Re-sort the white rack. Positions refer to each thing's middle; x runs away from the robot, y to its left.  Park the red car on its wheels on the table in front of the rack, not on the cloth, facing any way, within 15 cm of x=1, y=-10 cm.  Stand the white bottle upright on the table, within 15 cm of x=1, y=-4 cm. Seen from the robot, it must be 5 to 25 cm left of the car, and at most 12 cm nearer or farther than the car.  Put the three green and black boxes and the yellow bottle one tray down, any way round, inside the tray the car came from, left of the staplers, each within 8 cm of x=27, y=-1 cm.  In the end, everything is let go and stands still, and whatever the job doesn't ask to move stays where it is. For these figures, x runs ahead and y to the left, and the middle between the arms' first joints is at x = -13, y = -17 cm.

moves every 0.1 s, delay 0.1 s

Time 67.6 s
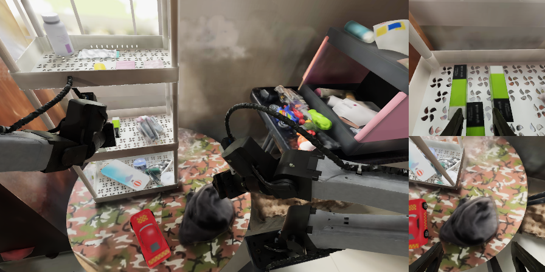C546 R526625330476583551590500543080 L430615362482556581598500522036

L502499503
L503499503
L503498503
L502498503
L502499503
L502499502
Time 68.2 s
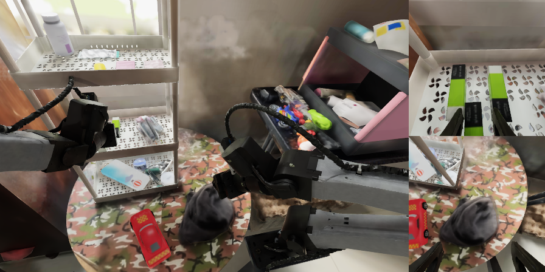C546 R526625330476583551590500543080 L430615362482556581598500522036

L501499502
L501499502
L502499502
L502499502
L501499502
L501499502
L501499502
L501499502
L501499502
L501499502
L501499502
L501499502
hold
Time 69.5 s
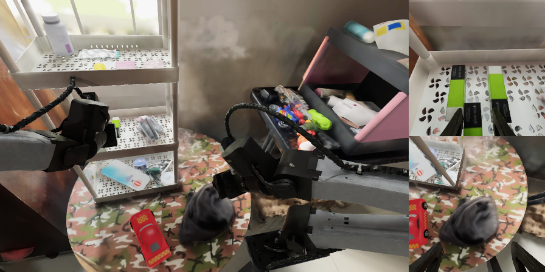C546 R526625330476583551590500543080 L430615362481555581598501522036

hold
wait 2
L499491500506500500500
L499483499512500501500
L498476497518499503500
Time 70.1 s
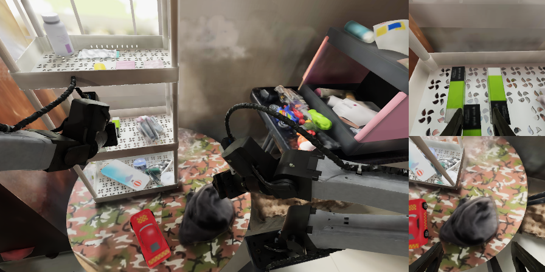C546 R526625330476583551590500543080 L431614363481552583597499523036

L497472494521499504500
L498463489525498505500
L499457485528498506500
L505452470528496506500
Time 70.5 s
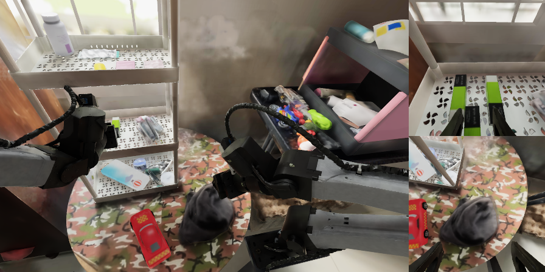C546 R526625330476583551590500543080 L431608360479535591597500522036

L509449459527495506500
L516447453522495505500
L516449453516495504500
L518445459509495502500
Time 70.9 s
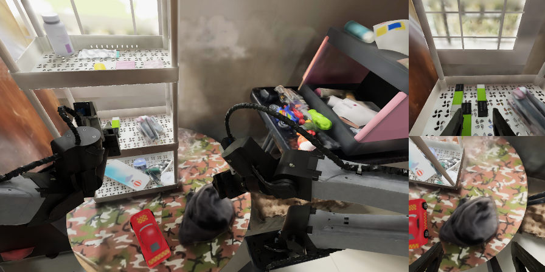C546 R526625330476583551590500543080 L440593348480511597598498521036

L519444464504496502500
L517444472498496502500
L515448476495497503500
L508461481491498505500
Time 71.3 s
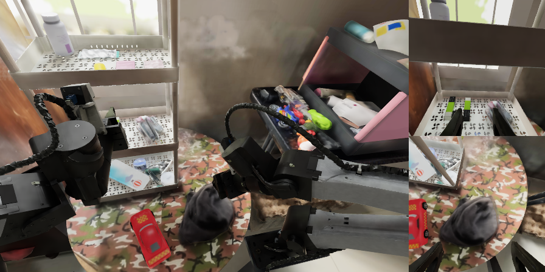C546 R526625330476583551590500543080 L450569338480503598597490520036

L504472485489499507500
L503480492487500508500
L504483495486501508500
L502486501485500506500
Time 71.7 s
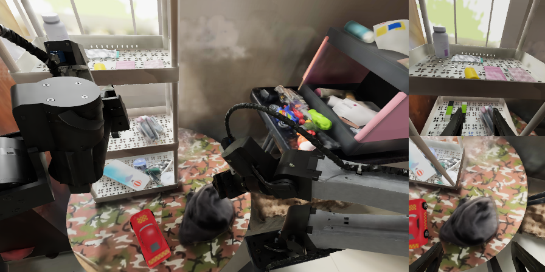C546 R526625330476583551590500543080 L453554335480509598597491521036

L498491504484499506500
L494497508483498505505
L492501510482497504505
L490507514480495503500
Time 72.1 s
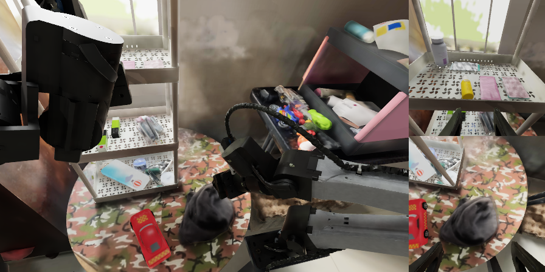C546 R526625330476583551590500543080 L454546338477519595597493525040

L489512516478494502500
L485517519477492500500
L483520520476491499500
L482520518478490497500
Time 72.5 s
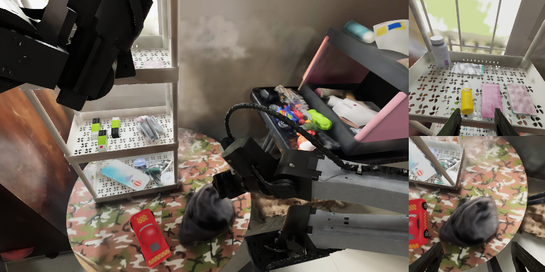C546 R526625330476583551590500543080 L452544347469534589594495535040

L482519514480491496500
L482518507484493497500
L483515502487494497500
L489512496490497500500
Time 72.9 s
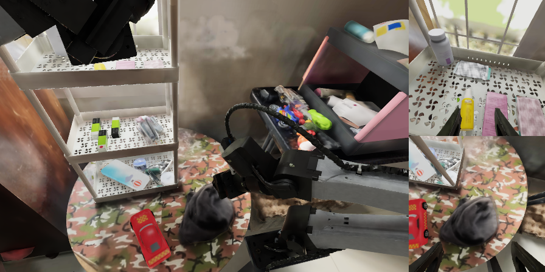C546 R526625330476583551590500543080 L449545353463546581590495544040

L495509494492500503500
L497510493493501504500
L497509495494501503500
L497508496495500503500
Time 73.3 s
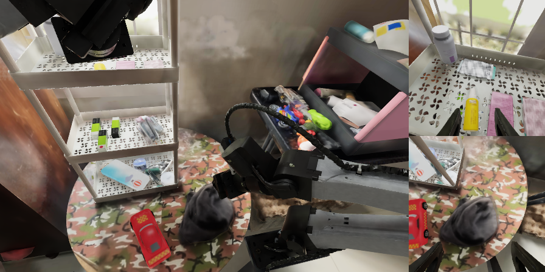C546 R526625330476583551590500543080 L448545353462548579589496545040

L497507496495500502500
L497507497496500502500
L497507496496500502500
L497507496496501502500
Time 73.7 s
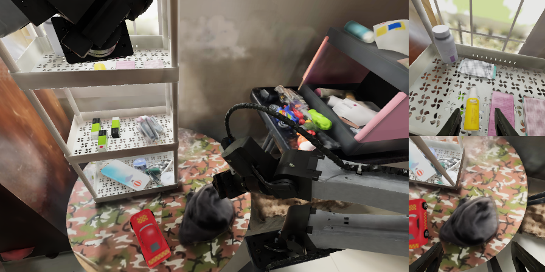C546 R526625330476583551590500543080 L448545353462548579589497545040

L497507496496501502500
L497507496496501502500
L497507496496500502500
L497507496496500502500
L497507496496500502500
L498507497496501502500
L498507497496501501500
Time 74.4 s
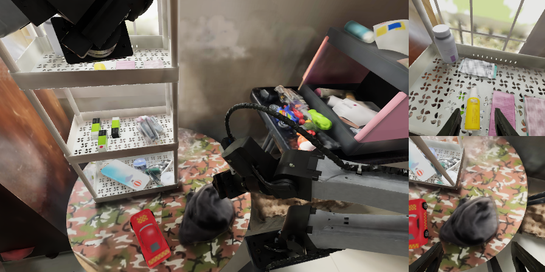C546 R526625330476583551590500543080 L448546353462549579589498545040

L498506498497500501500
L498506498497500501500
L498505498
L498505498
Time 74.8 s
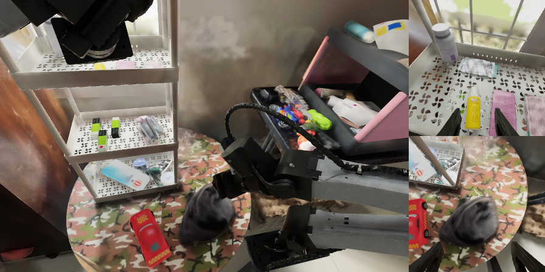C546 R526625330476583551590500543080 L448546353462549578589498545040

L498505498
L498505498
L498504498
L498504498
L498504499
L498504499
L499504499
L496507507497501499500
L493510516496501497500
L488518523491501496500
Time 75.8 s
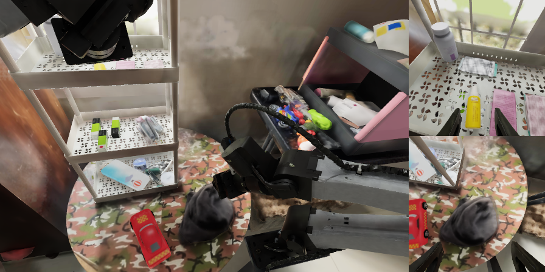C546 R526625330476583551590500543080 L447547353463550578590497545040

L484526526487501496500
L490530524487503496500
L497531518489504496500
L501525510489504495500
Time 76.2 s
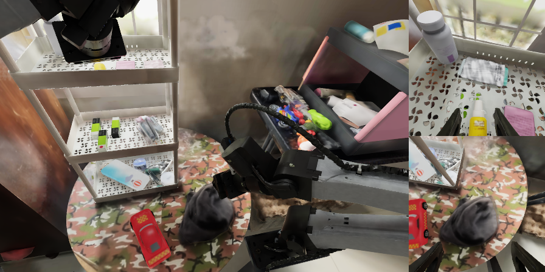C546 R526625330476583551590500543080 L442554361463560571589499547040

L501523505487502494500
L499518504486501493500
L496513502486500492500
L496507496491500493500
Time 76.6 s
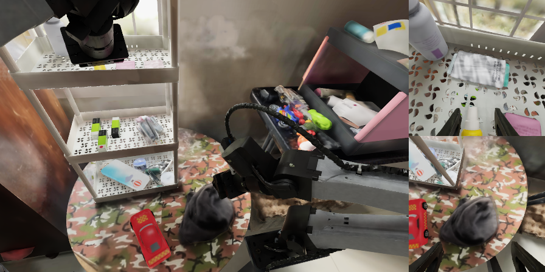C546 R526625330476583551590500543080 L442558364468569565589498545040

L496504492495501495500
L497506491497501497500
L497505493498500498500
L497499495
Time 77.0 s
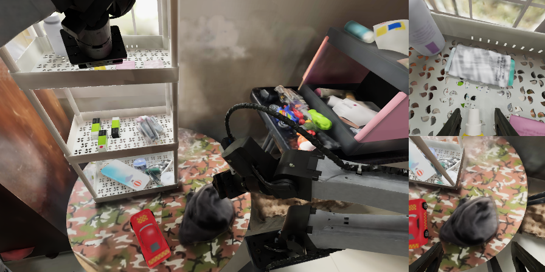C546 R526625330476583551590500543080 L442561363470573562589499545040

L497498496
L497498496500500498495
L497498496500500498495
L497498496500500498492
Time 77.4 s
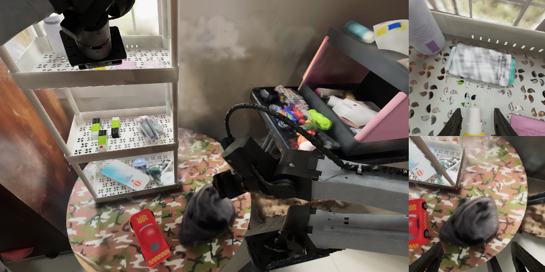C546 R526625330476583551590500543080 L442561363470573562589498545036

L497498496500500498492
L497498496500500498492
L497498496500500498492
L497498496500500498492
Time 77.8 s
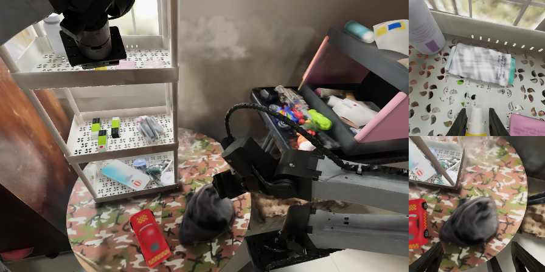C546 R526625330476583551590500543080 L442561363471573562589498545024

L497498497500500499492
L497499496500500499492
L498499498500499500492
L498499498500499500495
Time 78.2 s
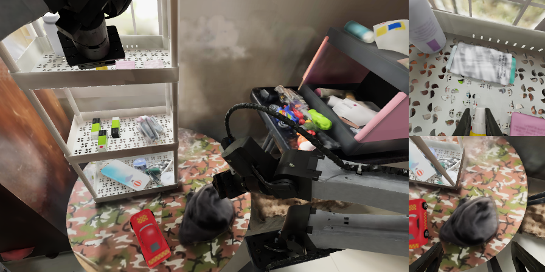C546 R526625330476583551590500543080 L442560362472573562589496545018

L498499499500499500495
L498486500507500505506
L498474500515500509500
L498470500517499511500
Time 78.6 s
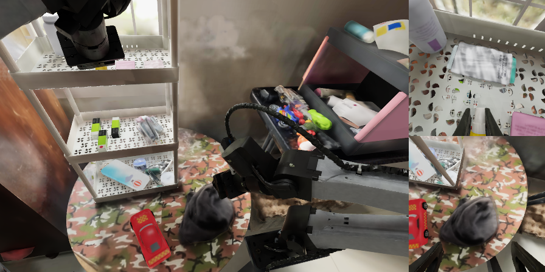C546 R526625330476583551590500543080 L441560363471571564589496545018

L498469500517499511500
L500472501512499509500
L499477504508499508500
L499484506505498507500
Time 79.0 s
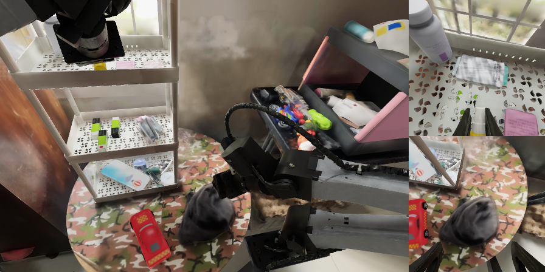C546 R526625330476583551590500543080 L442554362467561572590497544018

L499488506504499505500
L500497505501499505500
L501501504500499505500
L501501504500499505500
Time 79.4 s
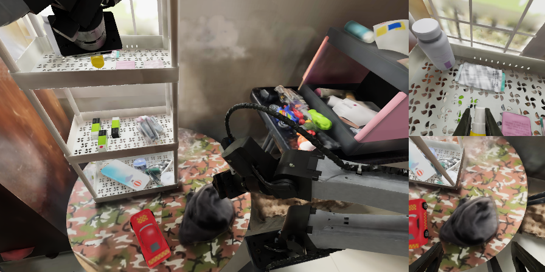C546 R526625330476583551590500543080 L441551362467558574590496544018

L501501504500499505500
L501501504500499505500
L501501504500499504500
L502501504500499504500
L502501504500499504500
L502501504500499504500
L502501505501499504500
L502500504501499504500
L501500504501499504500
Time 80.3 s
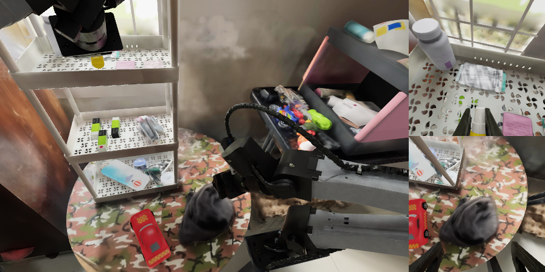C546 R526625330476583551590500543080 L441551362465558574590498544018

L501499504501499503500
L501500504
L501500504
L501499503
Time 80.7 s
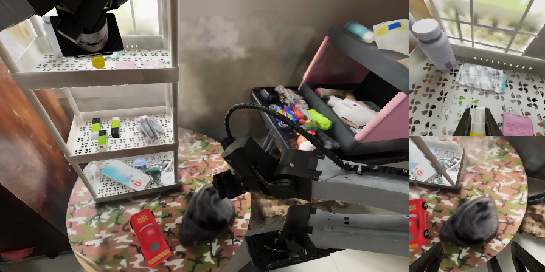C546 R526625330476583551590500543080 L441551363465558574590498544018

L501499503
L501499503
L501499503
L501499503
L501499503
L500499502
L500498502
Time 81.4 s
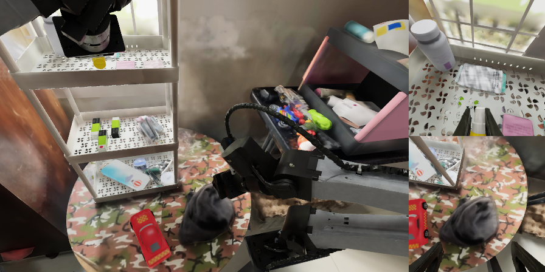C546 R526625330476583551590500543080 L441551363463557573589500545018

L500498501
L500498501
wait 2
L500488498506500502500
L500478496512500503500
L502469493518499506500
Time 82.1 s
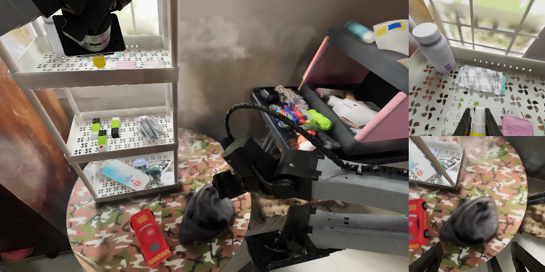C546 R526625330476583551590500543080 L442550364462554575590500545018

L501460490522498507500
L502455487525497507500
L502456485526495508500
L503463480524495507500
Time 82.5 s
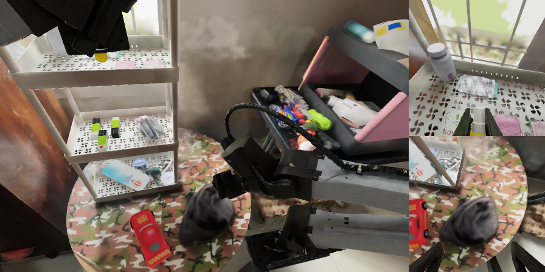C546 R526625330476583551590500543080 L445542360459535584590500544018

L505468477522495506500
L505473473520495505500
L506475470519496503500
L506484466516497502500
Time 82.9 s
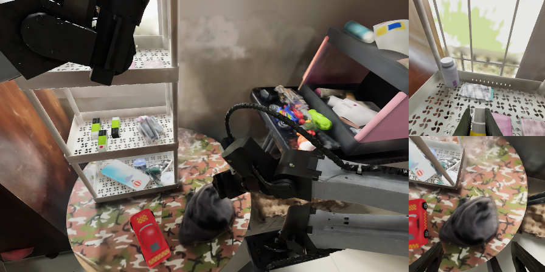C546 R526625330476583551590500543080 L449537353456515588589500545018

L507491464515498500500
L509506464512500498500
L510518465511501497500
L509530471508503496500
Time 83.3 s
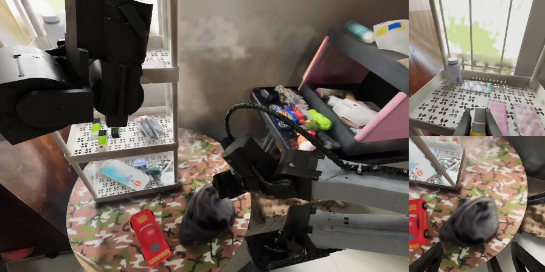C546 R526625330476583551590500543080 L454541341457504590590499543018

L506537476507504496500
L505545488506506495500
L505552496505507496500
L500556508505508496500
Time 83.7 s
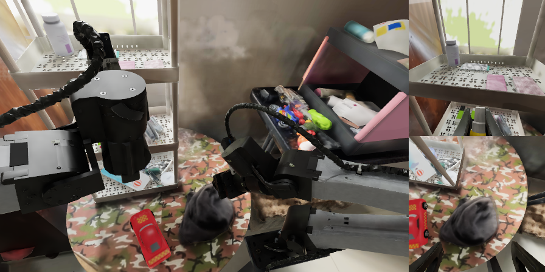C546 R526625330476583551590500543080 L456559336460501592592501540018

L497559517504509497500
L493563528502512497500
L490564536501513497500
L489560542498515494500
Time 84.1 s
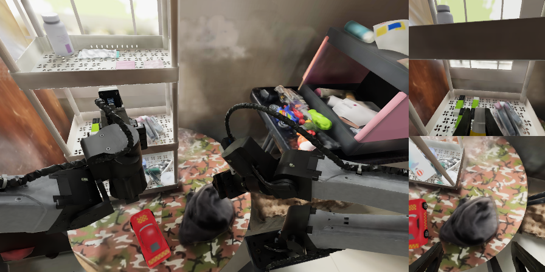C546 R526625330476583551590500543080 L451582342462502593593506537018

L490557545495516492500
L493545546491515489500
L496538546488514487500
L500537539483513487500
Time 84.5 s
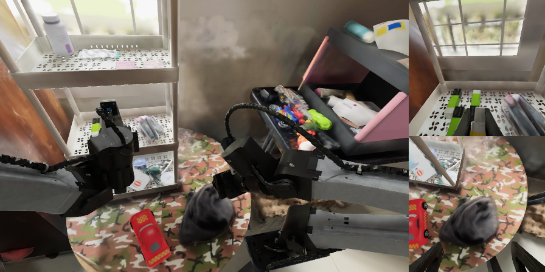C546 R526625330476583551590500543080 L444598356468512594595506532018

L502539534478511487500
L504541521475509488500
L505543512473508489500
L505540503474506490500
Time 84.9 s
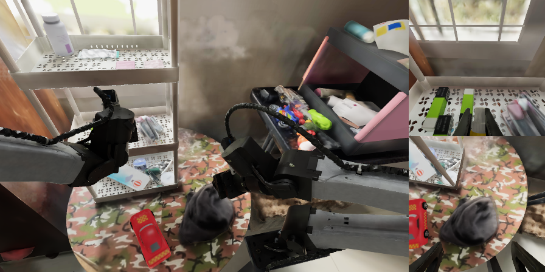C546 R526625330476583551590500543080 L443606366475532591597501526018

L504536499476504490500
L503529498480503491500
L501523498484502491500
L502516496489502495500
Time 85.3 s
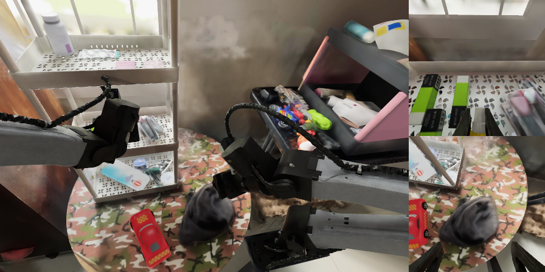C546 R526625330476583551590500543080 L444612367479550584597500524018

L504511495494502498500
L505507496496502499519
L504505498498501498519
L504504499498501498512
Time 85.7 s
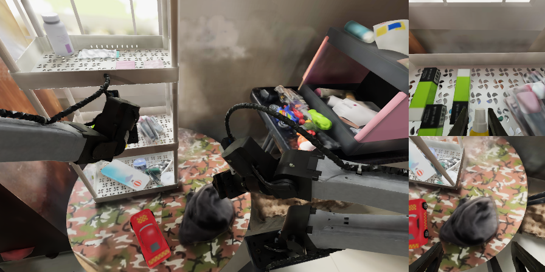C546 R526625330476583551590500543080 L443614366479554581597502524036

L504503499499501497500
L504502500499501497500
L504502500499501497500
L504502500
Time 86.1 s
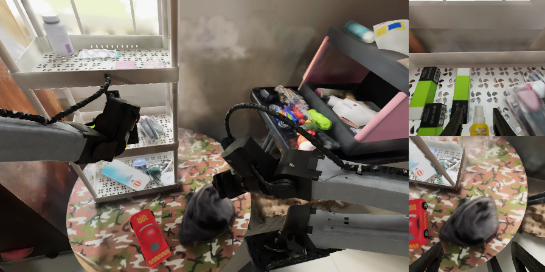C546 R526625330476583551590500543080 L443614366479554581597502524036

L504502500499501497500
L504502499
L504502499
L504502500
L504502500
L504502500
L504502500
L504502500
L504502500
L503502500
L502502500
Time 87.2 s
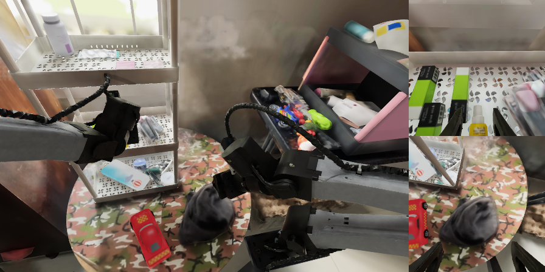C546 R526625330476583551590500543080 L444615366480555581597500524036

hold
hold
hold
hold
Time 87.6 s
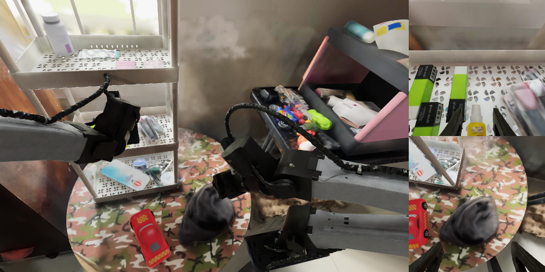C546 R526625330476583551590500543080 L444615365481555581597500523036

L499490499506500501500
L498480499513500501500
L498471497520499503500
L496464496525498505500
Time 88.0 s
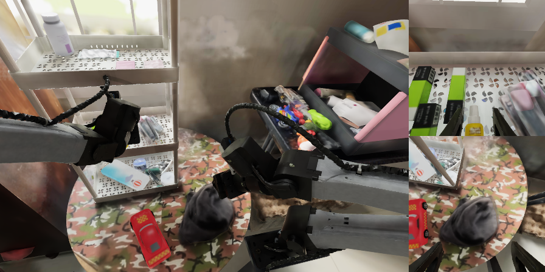C546 R526625330476583551590500543080 L445614365482551584597499522036

L496453491529496506500
L495446486532495506500
L497442470531492508500
L498441457530490509500
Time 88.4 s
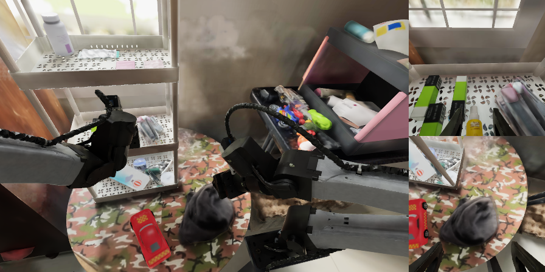C546 R526625330476583551590500543080 L446606361479528594598500521036

L501436449525489506507
L501432446521487502507
L500425451515487501507
L500427454508486502500
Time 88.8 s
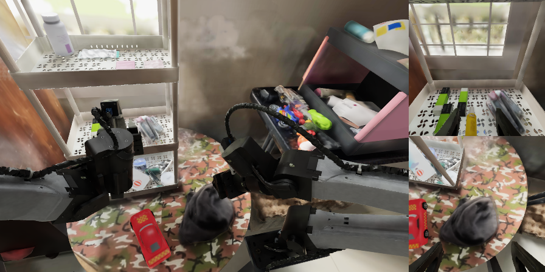C546 R526625330476583551590500543080 L453587345476505597597498524044

L497430462502487503506
L495434468499487503505
L488443476496488504506
L485451482495489505500
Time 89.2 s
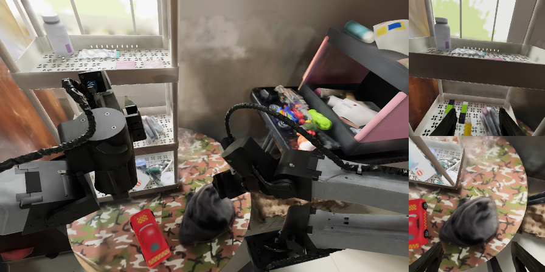C546 R526625330476583551590500543080 L456561336468501595594491532052

L481462493494488506505
L478471501493488507500
L475480513491487507505
L473488523490487507500
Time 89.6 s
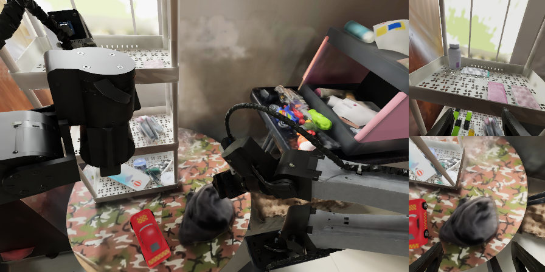C546 R526625330476583551590500543080 L453546336459504591591490541058

L465496534488485505505
L460501541486485503500
L456505547485485499505
L454510547485486497500
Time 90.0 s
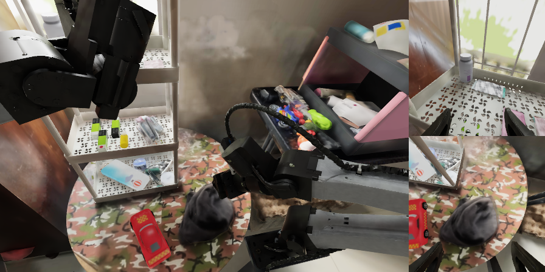C546 R526625330476583551590500543080 L441541351442512581581495558064

L457514540486489495500
L460515534487492494500
L468513523490495494500
L474510516492496495500
